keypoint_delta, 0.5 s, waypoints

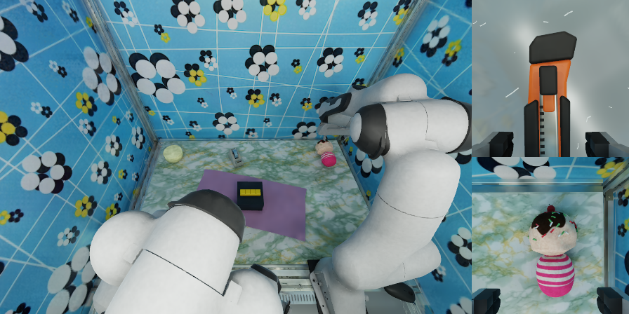R 499 708 701, 0 100 0, 100 0 0, 78. L 105 861 -53, 0 100 -1, -55 -1 -84, 56. Camera 881, -1 77 63, 100 1 0

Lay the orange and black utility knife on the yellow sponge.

R500500500495500500504500500 L500501500505499511492499489
